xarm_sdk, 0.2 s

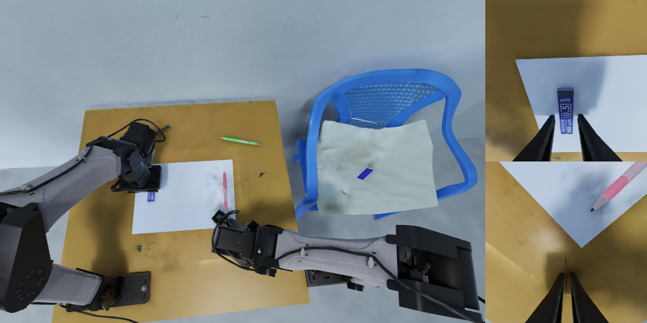R 92 -42 12, 15 14 -98, 72 -70 1, 12. L 271 218 18, -1 1 -100, -4 -100 -1, 34. Camera 59 -4 729, 36 -8 -93, -9 -99 5
right.set_servo_cartesian([92.2, -42.4, 11.6, 179.3, -11.6, 46.1])
right.set_gripper_position(109)
left.set_servo_cartesian([271.0, 218.0, 17.9, -179.5, 0.7, -2.5])
left.set_gripper_position(318)

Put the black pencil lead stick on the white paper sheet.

right.set_servo_cartesian([91.0, -44.4, 9.6, 179.3, -10.8, 46.1])
right.set_gripper_position(20)
left.set_servo_cartesian([271.3, 217.9, 18.0, -179.5, 0.6, -2.5])
left.set_gripper_position(325)
